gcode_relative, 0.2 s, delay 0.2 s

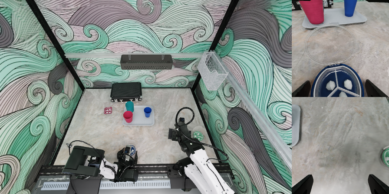R 212 -284 125, 64 -9 -77, -13 -99 0, 92. L 126 44 12, 88 -22 -41, -25 -97 0, 91. Camera -122 -56 898, 64 -2 -77, -1 -100 1

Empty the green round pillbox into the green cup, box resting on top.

T1 G91 G1 X-5.6 Y-26.4 Z-6.1 A-0.1 B-0.5 C-1.8 S92.6
T2 G91 G1 X0.0 Y-0.2 Z0.6 A0.0 B0.0 C0.0 S91.7
